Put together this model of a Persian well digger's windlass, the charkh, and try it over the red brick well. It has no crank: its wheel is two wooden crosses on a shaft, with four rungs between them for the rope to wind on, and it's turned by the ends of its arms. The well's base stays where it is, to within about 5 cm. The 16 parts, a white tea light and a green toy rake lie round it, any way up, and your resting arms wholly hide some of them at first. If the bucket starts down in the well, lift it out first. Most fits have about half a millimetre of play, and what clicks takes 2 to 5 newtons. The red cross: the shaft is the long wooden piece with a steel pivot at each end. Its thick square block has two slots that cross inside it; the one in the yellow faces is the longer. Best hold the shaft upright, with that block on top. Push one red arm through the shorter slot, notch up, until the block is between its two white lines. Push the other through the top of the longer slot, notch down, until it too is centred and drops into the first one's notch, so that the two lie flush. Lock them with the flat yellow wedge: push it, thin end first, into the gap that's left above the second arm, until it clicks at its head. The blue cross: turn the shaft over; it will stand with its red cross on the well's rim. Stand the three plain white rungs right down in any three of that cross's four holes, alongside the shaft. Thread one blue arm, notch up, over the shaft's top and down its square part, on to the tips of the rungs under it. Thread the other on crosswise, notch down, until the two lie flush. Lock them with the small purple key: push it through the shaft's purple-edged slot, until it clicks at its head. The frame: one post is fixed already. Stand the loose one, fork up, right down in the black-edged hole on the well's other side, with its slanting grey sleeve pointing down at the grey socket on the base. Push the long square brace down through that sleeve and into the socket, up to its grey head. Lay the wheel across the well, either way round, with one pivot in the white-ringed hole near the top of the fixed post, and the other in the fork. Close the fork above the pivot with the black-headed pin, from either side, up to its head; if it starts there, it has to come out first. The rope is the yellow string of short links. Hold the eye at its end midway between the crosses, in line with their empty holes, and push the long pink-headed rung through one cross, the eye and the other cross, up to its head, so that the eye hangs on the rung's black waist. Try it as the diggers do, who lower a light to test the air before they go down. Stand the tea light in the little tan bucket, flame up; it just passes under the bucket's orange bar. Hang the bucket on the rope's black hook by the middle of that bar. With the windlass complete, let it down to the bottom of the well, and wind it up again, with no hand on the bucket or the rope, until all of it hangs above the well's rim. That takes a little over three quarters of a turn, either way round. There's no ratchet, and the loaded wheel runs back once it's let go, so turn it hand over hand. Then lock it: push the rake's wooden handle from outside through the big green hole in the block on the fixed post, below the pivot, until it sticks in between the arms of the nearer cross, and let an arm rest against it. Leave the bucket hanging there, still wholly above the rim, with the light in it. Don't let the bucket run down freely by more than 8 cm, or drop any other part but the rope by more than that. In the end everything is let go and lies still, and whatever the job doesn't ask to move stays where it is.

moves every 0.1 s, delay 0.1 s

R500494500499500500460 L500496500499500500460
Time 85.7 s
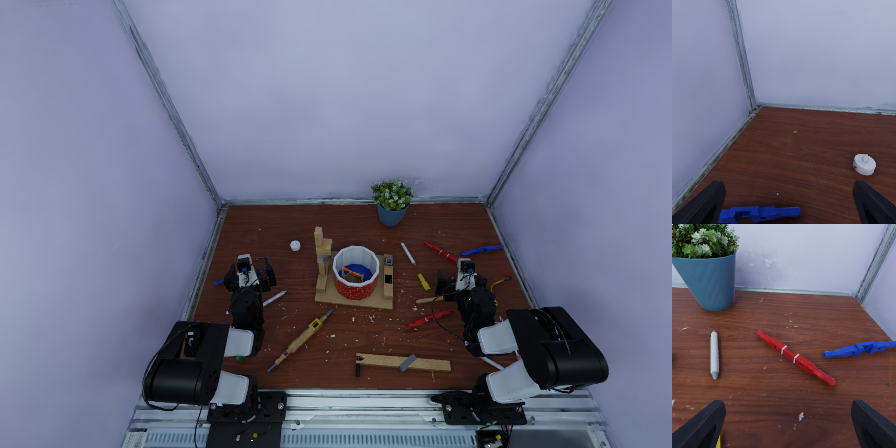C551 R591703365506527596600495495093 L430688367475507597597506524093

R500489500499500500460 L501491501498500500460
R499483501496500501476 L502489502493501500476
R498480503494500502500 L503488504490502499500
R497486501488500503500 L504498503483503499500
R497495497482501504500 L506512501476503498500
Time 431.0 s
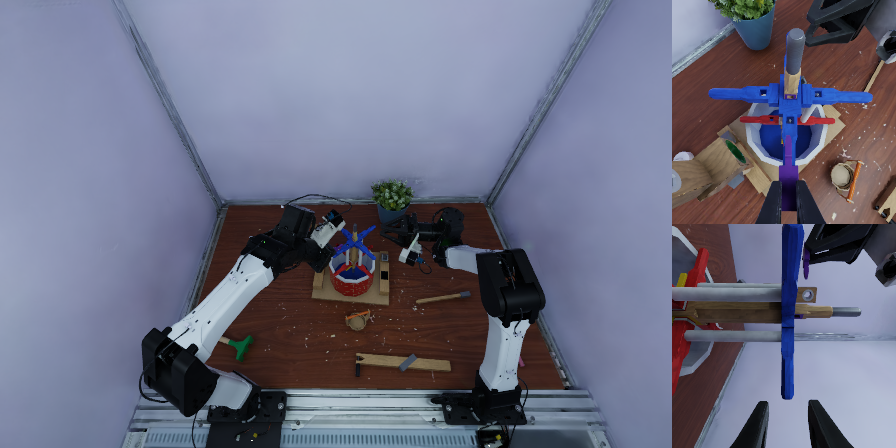C551 R530670382400500508500400500031 L496665359552572545566499425013

L507511509
L508511510
L508509511
L505507510
L503504508
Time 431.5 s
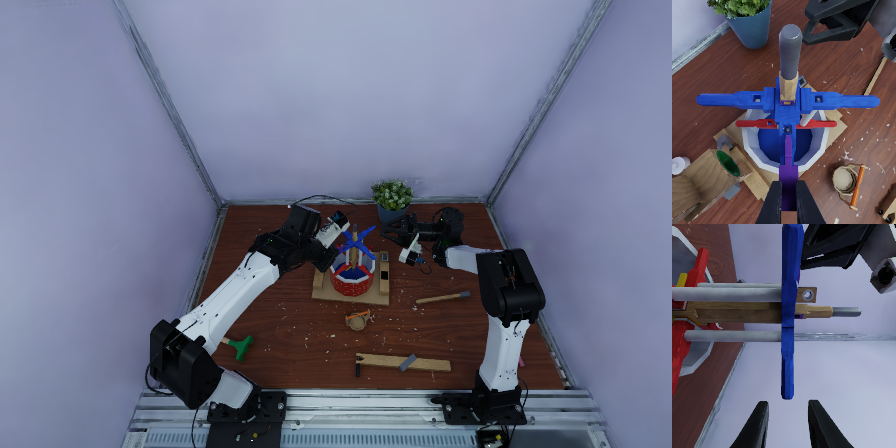C551 R530670382400500508500400500031 L498667360552573544566499424013

L502504507
L502504506
L502504506
L502505506
L501505505
L500503503
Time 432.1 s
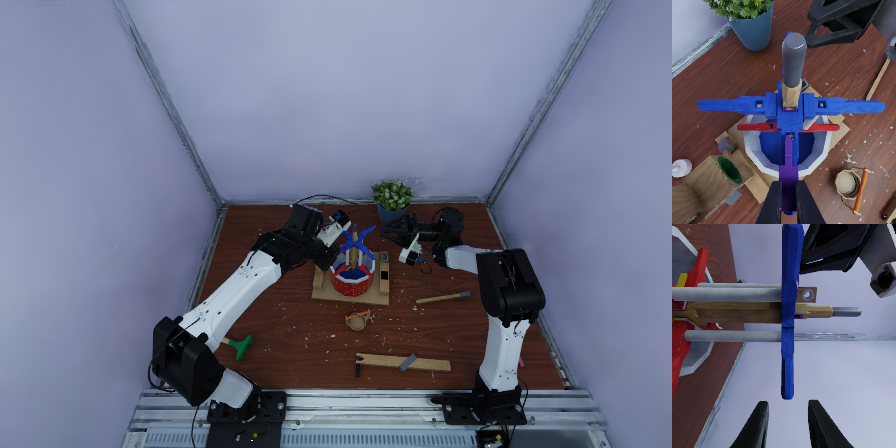C551 R530670382400500508500400500031 L499668362551573545566500425013

L500502501
L500502500
L500502500
L499502499
L499502499
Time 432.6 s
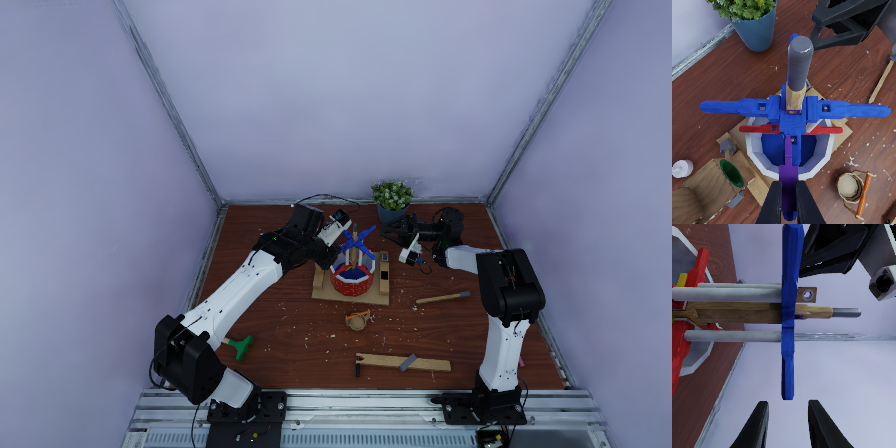C551 R530670382400500508500400500031 L499668362551573546567501425013

L499502499
L499502499
L499502499
L499502499
L499502499
R494500501 L499502499
R488500503500501501500 L499502499
R487500504 L499502499
R488500505 L499502499
R491499506 L499502499
R492498506 L499502499
R491499505
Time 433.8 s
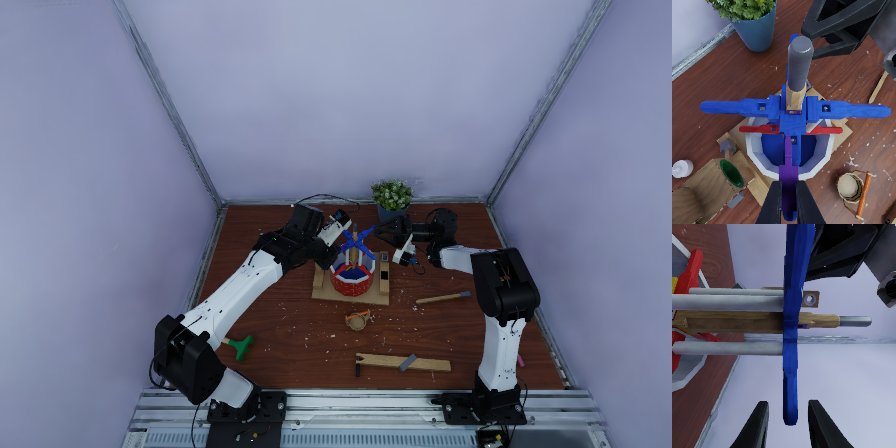C551 R525670382400500507500400499031 L499668362551573546567501425013

R491500504 L500502499
R491501504 L500502499
R495501504 L500502499
R498501505
R500501505 L500502499
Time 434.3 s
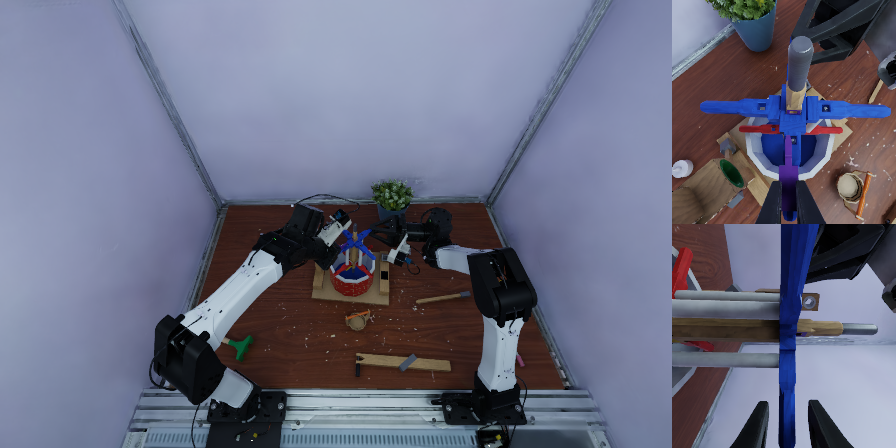C551 R522670382400499507501400499031 L499668362551573546567501425013

R500501505
R500501504
R500502504
R500502503
R500501502
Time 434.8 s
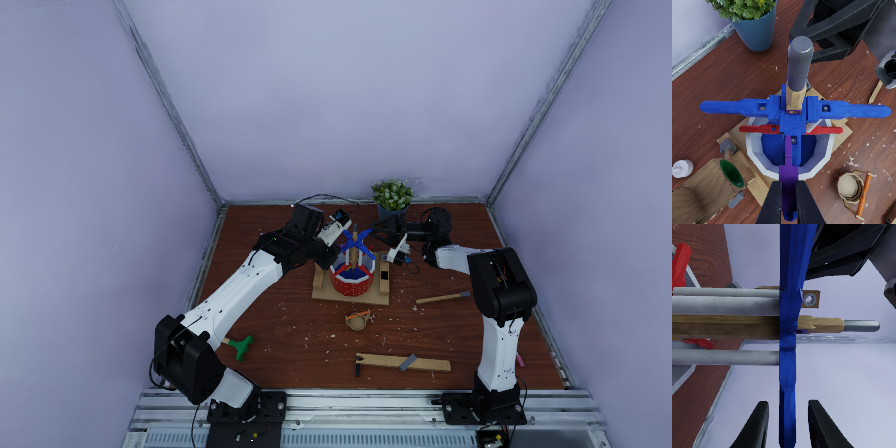C551 R522670382400499508500400499031 L499668362551573546567501425013

hold
hold
hold
hold
R500500500500499500469
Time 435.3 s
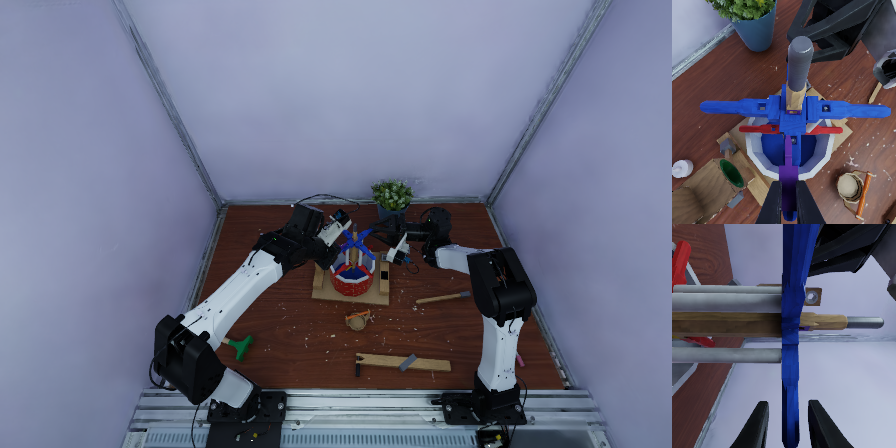C551 R522670383400500509500400500031 L499668362551573546567501425013

R501500500500499500469
R501500500500499500489
R501500499500499500490
R501500499500499500490
R501500499500499500490
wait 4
L502501501501502499490
L505501502502502498490
L506500502502502498490
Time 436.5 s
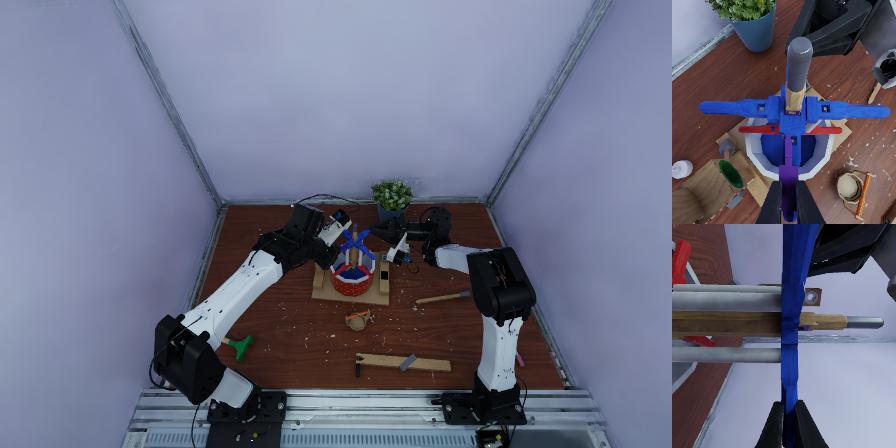C551 R522670383400500508500400499011 L499668363551572546566500425013

L506500502
L506500503
L508500505
L509500506
L508500505
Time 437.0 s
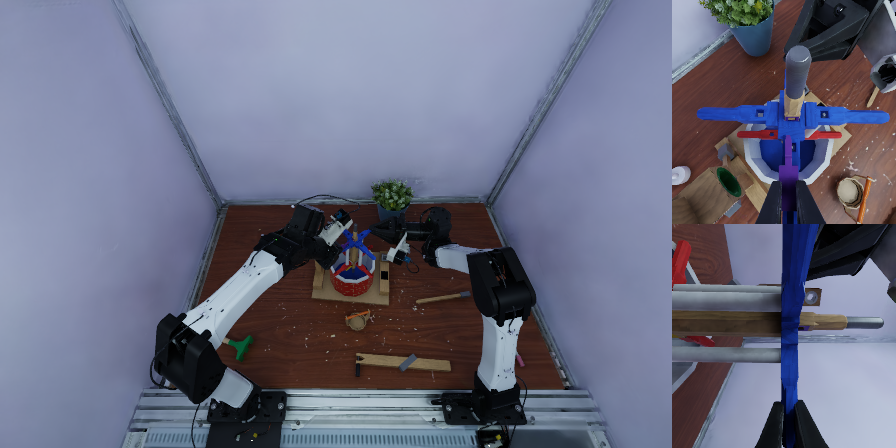C551 R522670383400500508500400499011 L501668363553571546566500425013

L506500503
L504500502
L504500501
L503500501
hold
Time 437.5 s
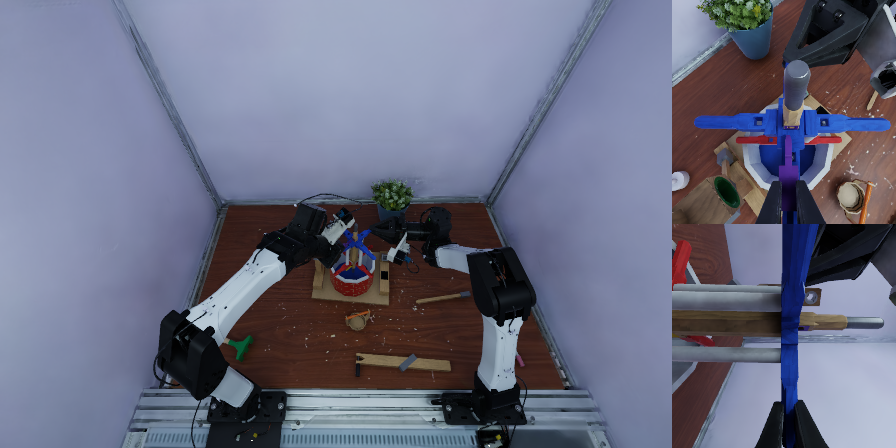C551 R522670383400500508500400499011 L502668364553571546565500424013

hold
hold
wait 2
L500500500500500500508
L501500501
L502500501
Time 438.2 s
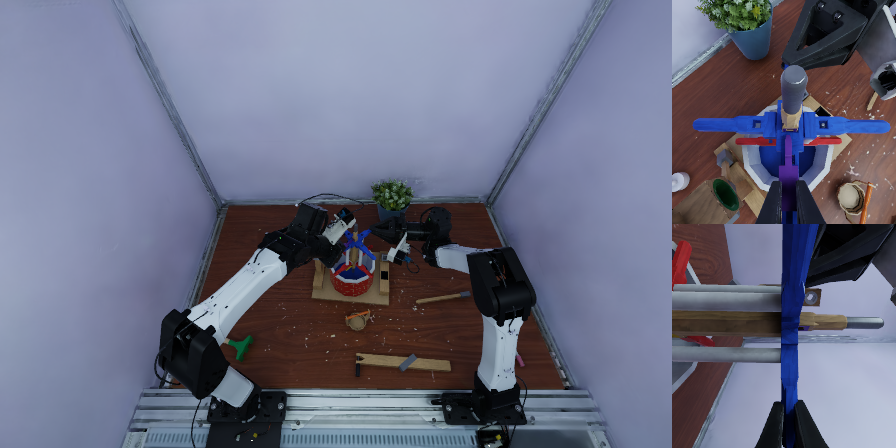C551 R522670383400500508500400499011 L503668364553571546565501424013

L503499501
L503500502
L504500502
L503500502
L503500503
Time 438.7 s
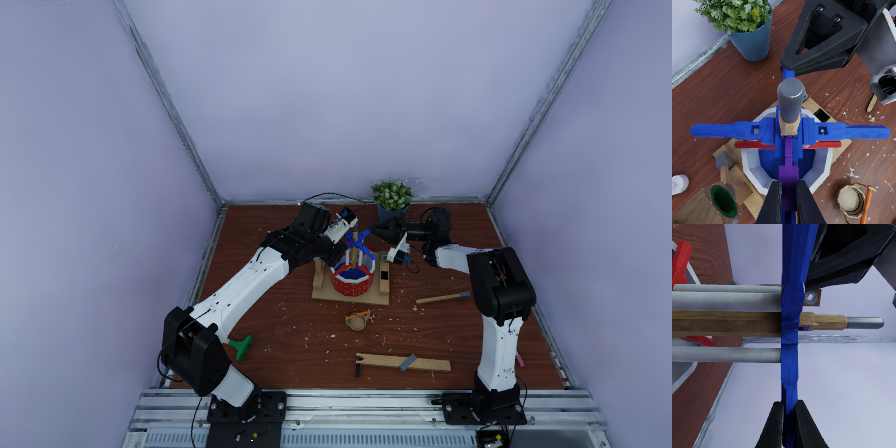C551 R522670383400500508500400499011 L504668365553571546565501424013

L503500503
L503500503
L502500502
hold
hold
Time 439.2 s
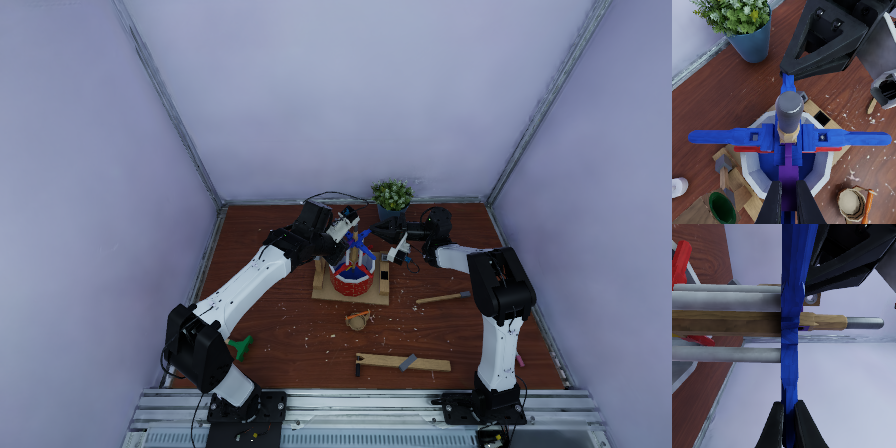C551 R522670383400500508500400499011 L505668366553571546565501424013

hold
R498500498 L503498503501500499500
R497500495500498500490 L506496505502501498500
R496500493500497500490 L508494507503501498500
R494500491500496500490 L509493509504501497500
R493500490500495500490 L510491510505501497500
R492500488501494500490 L512489511506502496500
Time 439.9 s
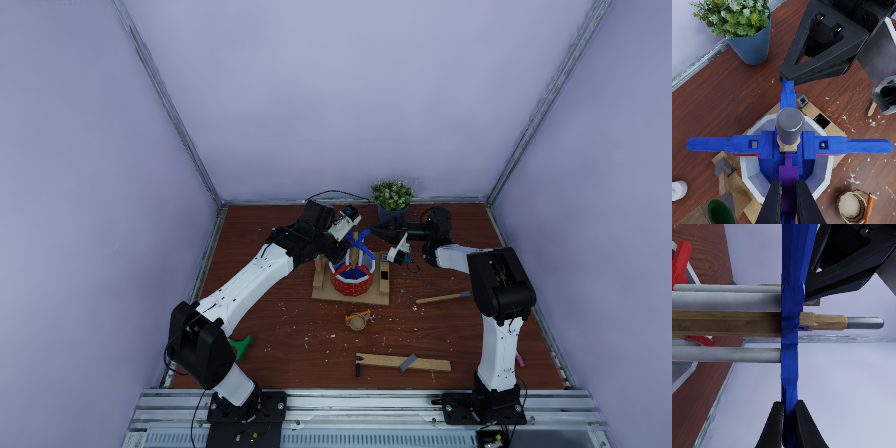C551 R522670383400500508500400500011 L506668367553571546565501424013

R491500486501493500490 L514487512506502495500
R490500484501492500490 L514485513507502494500
R488500482501491500490 L513483512508502494500
R486500479501490500490 L513481512508502493500
R486500480500490499490 L512483511508502494500
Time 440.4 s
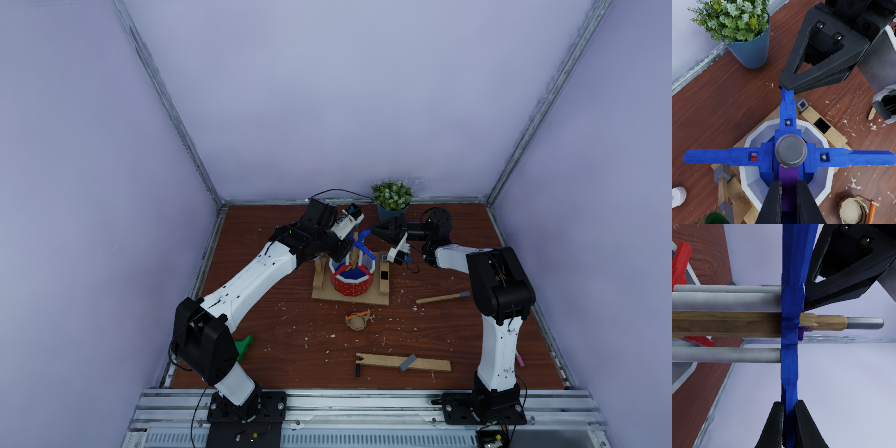C551 R522670383400499508501400499011 L508668368554570546564501424013

R486500481500491499490 L512484510507502494500
R489500484500493499490 L509487509506502495500
R491500488500495499490 L507490507505501496500
R491500488500495499490 L507490507505501496500
R492500491500496499490 L505492505504501497500
R494500493500497499490 L504494504503501498500
R495500495500498499490 L502496503502501499500
R497500498500500499490 L501498502501500499500
R499500500 L500499501500500500500
R500500501499501499490 L499500500
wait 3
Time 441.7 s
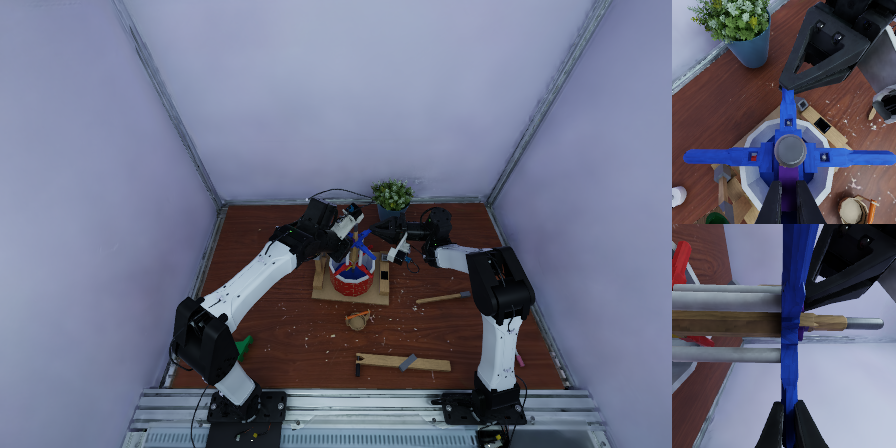C551 R522670383400499507501400499011 L508668368554571546565501424013

hold
hold
hold
hold
hold
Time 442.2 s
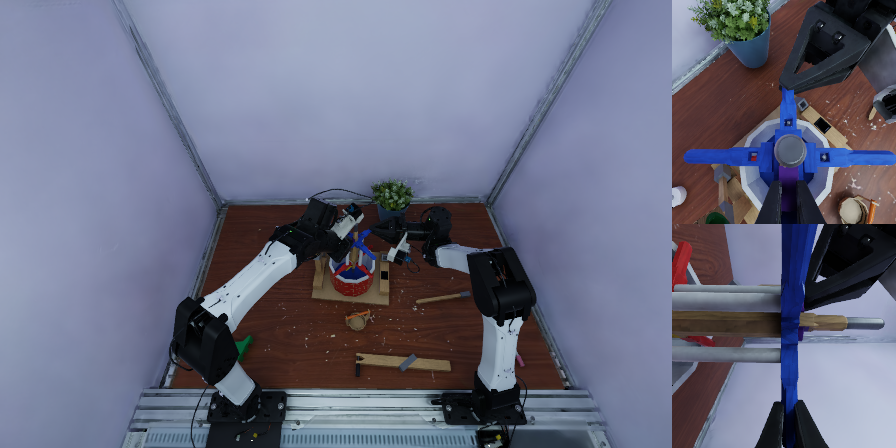C551 R522670383400500508500400500011 L508668368554571546565501424013

hold
hold
L499500500500500500514
L500501500500500500510
L500499501500500500505
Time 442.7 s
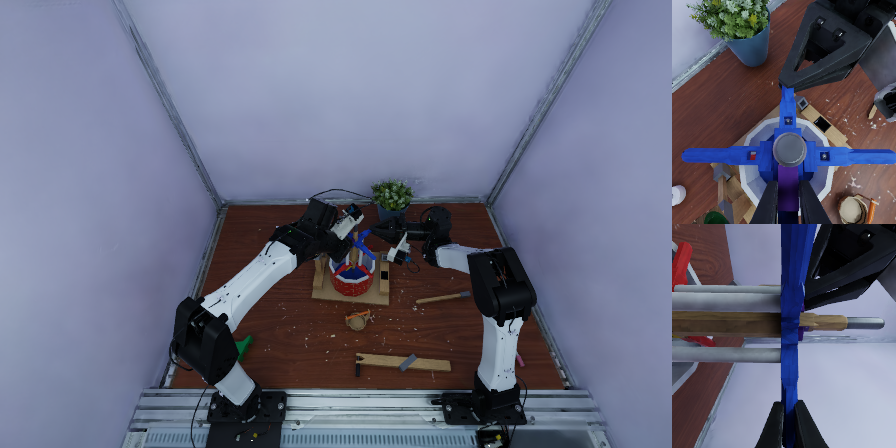C551 R522670383400500508500400500011 L507669368553572546565501424021

L501495503
L502491503503500498500
L503490503503501498500
L503490503503501498500
L502490503503500498500
L503490502503500498500
L503490503503500498500
L502491503503500498500
L502491503503500498500
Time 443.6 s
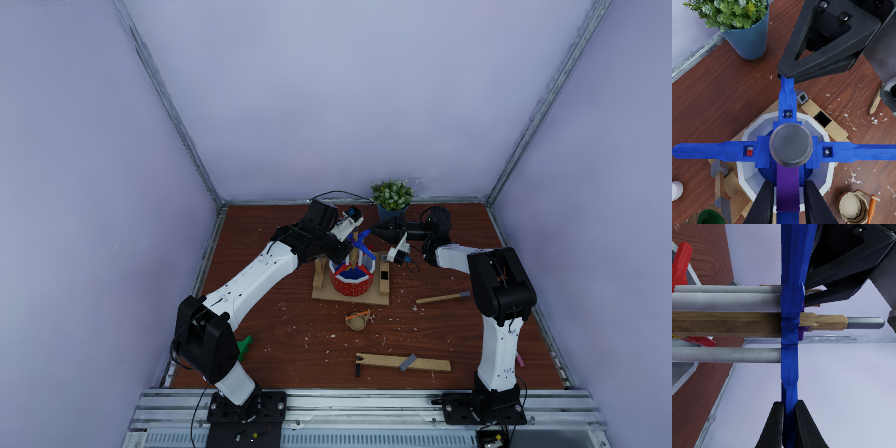C551 R522670383400500508500400500011 L507671368552573545565500424024

L501493502
L500496500
L499497500
L499498499
L499498499
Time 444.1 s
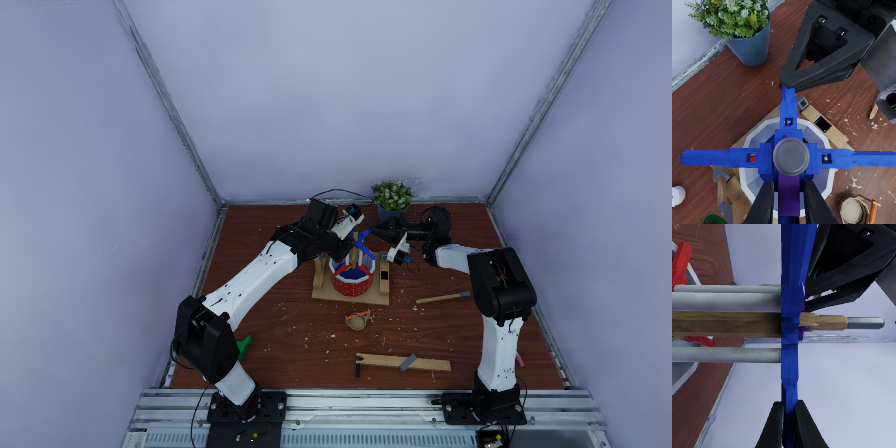C551 R522670383400500508500400500011 L508669369553571546565501424024

L499498499
L499498499
L499498499
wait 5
R500500500500500500514
R500500500500500500514
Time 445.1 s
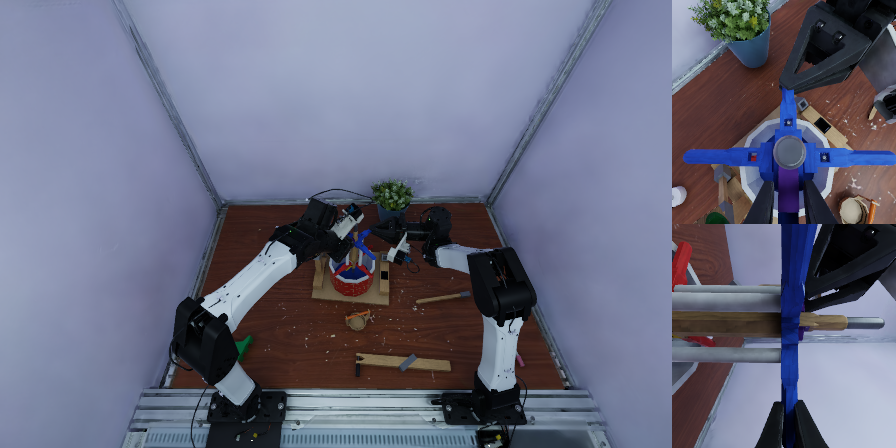C551 R522670383400500508500400500011 L508668368554571546565501424024

R500500500500500500512
hold
R500498501
R500498501
R500498501
R500498501
R500498501
R500498501
R500498501
R500498501
R500498501
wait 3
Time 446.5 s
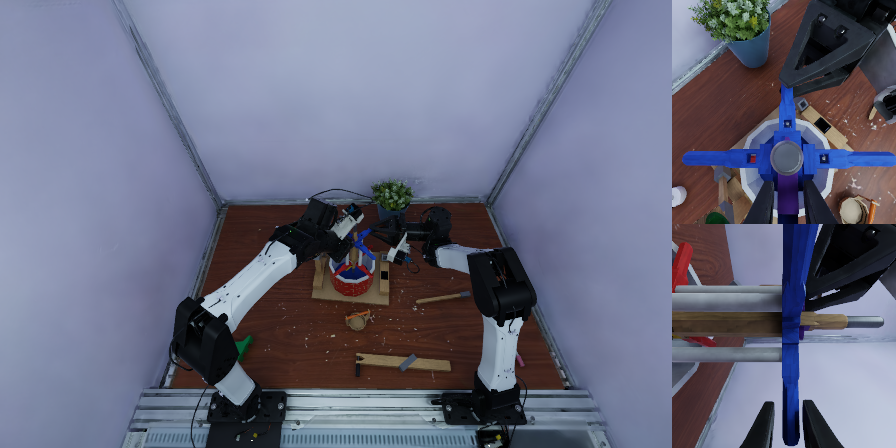C551 R522670383400500508500400500023 L508668368554571546565501424024

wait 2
R509500499 L495495495
R519500498 L490488491
R527500496 L486481486
R534501495499501500500 L484476484
R527499494495505499522 L482475480498497495527
R518495492492509498522 L482476477495495491527
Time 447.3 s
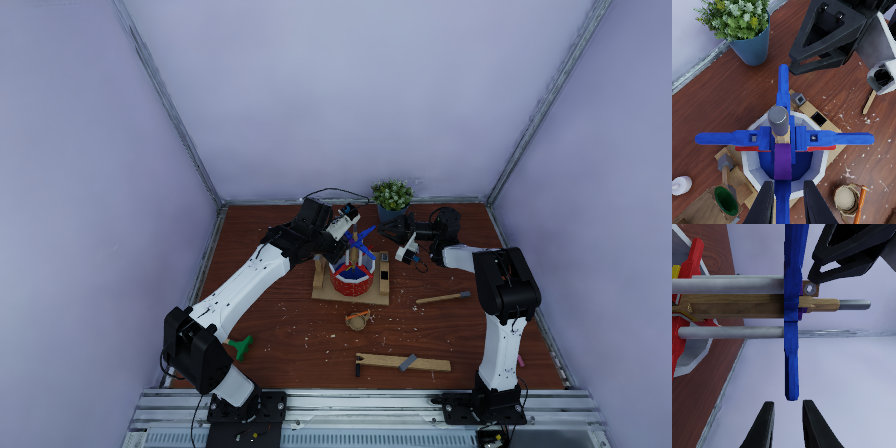C551 R530671384401500510500400502029 L504663364553571547565501424030

R509490493489513497512 L484483473490492487514
R505493497486518496500 L487494471486489484500
R503502500483521494500 L491507472482488483500
R501511499480522492500 L495513475480487482500
R500517496479521490500 L498514480481486481500
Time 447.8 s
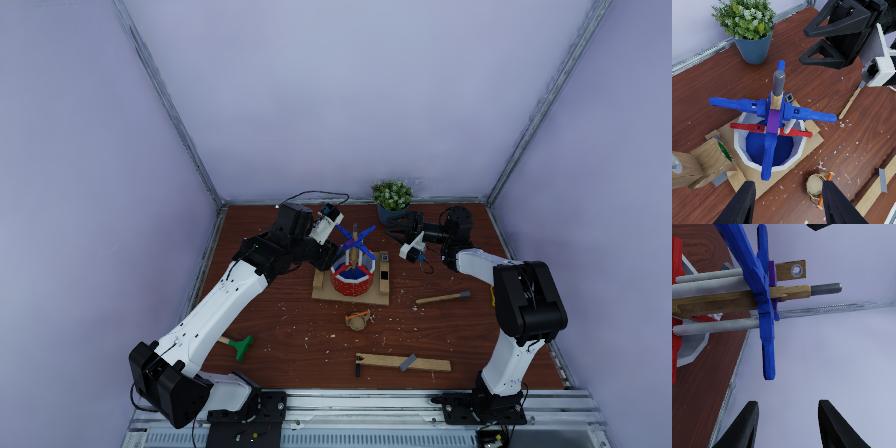C551 R533665382404505527499401515045 L498656354559566547572484432050

R502520494479521488500 L500513484482486480500
R504523490480520487500 L502514487483486479500
R506526487480519487500 L504514490484486478500
R507528482480517486500 L506517493484485478500
R508528479480516486500 L507518495484485478500
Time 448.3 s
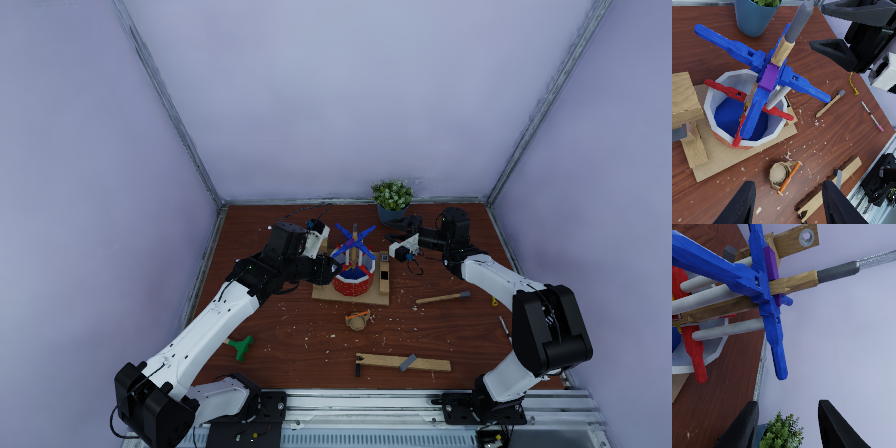C551 R533667380415524546494407537045 L496664346564564543576456453050

R509528474480515485500 L509520497484486478500
R510529471480515485500 L510521498485486477500
R511530467479514485500 L512523498486487477500
R513532464478514486500 L513523499486487476500
R514533460477514486500 L515519501488489476500
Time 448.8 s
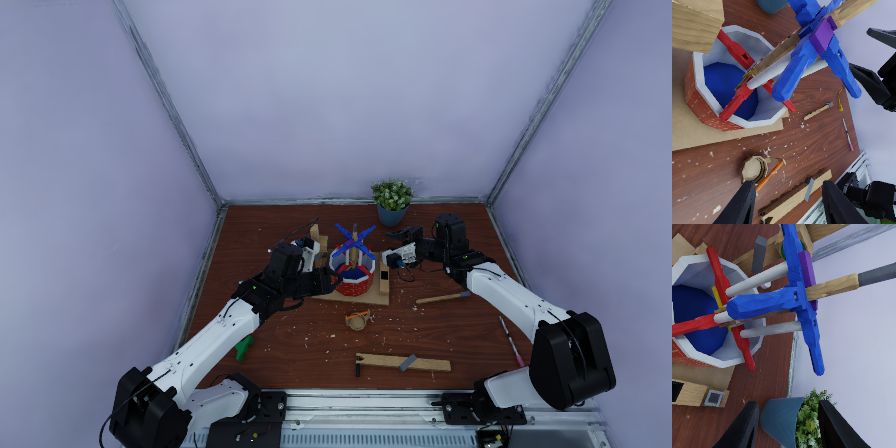C551 R534672371429546553488418556045 L497677343569559543570432480050

R515533457477513486500 L517516501490490476500
R516534454477513486500 L517511502492492477500
R517534452477512486500 L516510502493493478500
R515529463482510489500 L513504503496496483500
R515529462482509490500 L513504502497497485500
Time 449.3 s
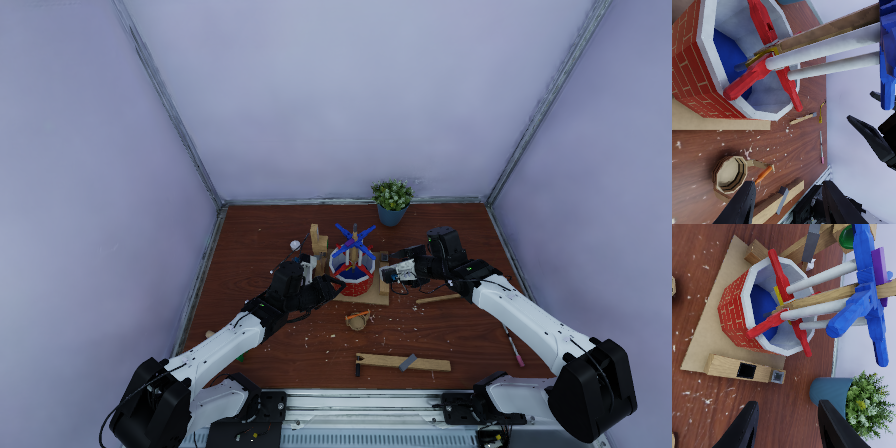C551 R537678356444568548486435575045 L500686342575548545554416500050

R515529459482509489500 L513503501497498485500
R513527461483508490500 L512506500497499487500
R514526458483508490500 L511507499497499487500
R517528457483509490500 L511504499498499486500
R516528457483509490500 L510502498499500487500
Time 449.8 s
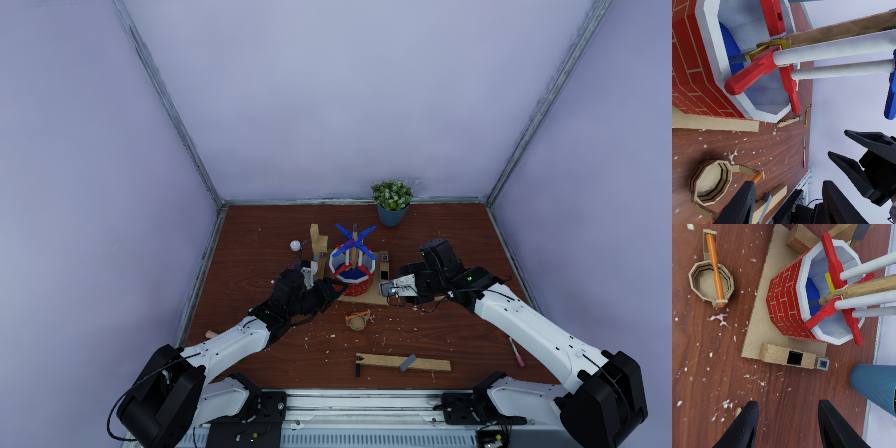C551 R540685343456581540487451586045 L503689343579540546541409506050

R518528456483509490500 L510500497499500486500
R519529456482509489500 L511497497500500485500
R519528458483509489500 L510498497500501486500
R520528457484509489500 L510495497501502486500
R522529456484510488500 L510492497502502485500
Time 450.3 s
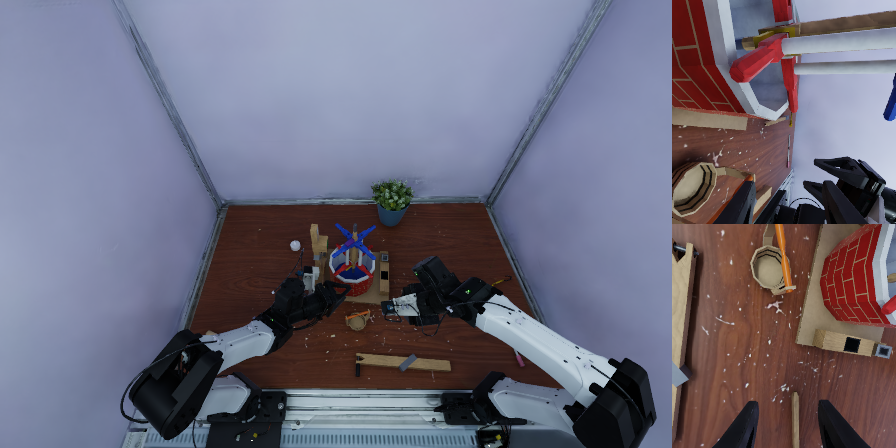C551 R544693329469591528492468595045 L505691342583530547528405510050

R522527458485509489500 L509491496502502486500
R523528459485509488500 L509491496503502488500
R525529459485509487500 L507489497503502489500
R524527461486509488500 L507490497503503490500
R524526464487508488500 L504494496502502493500
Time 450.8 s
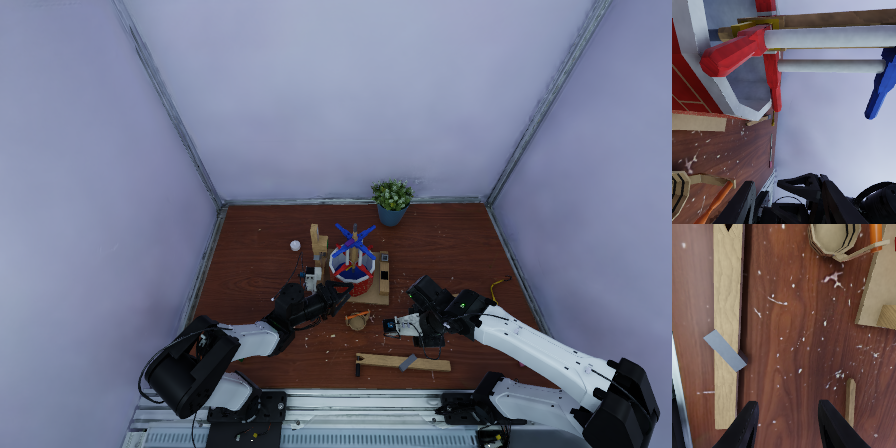C551 R550702315483597515498485599045 L508689342586517547515402508050

R522524468489508489500 L503498495501502495500
R520523471490506490500 L502500495501502497500
R519520475492505491500 L502502495
R516516480493504493500 L501504495
R514515483494503494500 L501505495
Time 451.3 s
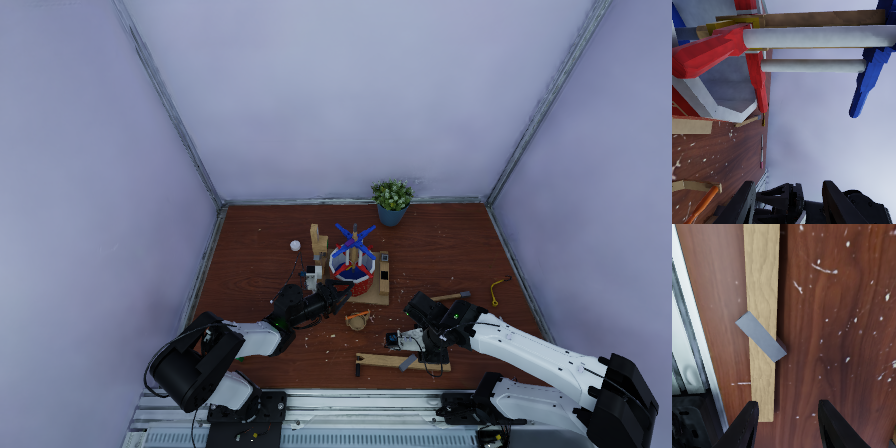C551 R554709307493600506505494600045 L508686342587512547511401506050

R512514486495502495500 L501505496
R511514486496501495500 L501503497
R510514488496501495500
R510514488496500496500
R509514490496501496500
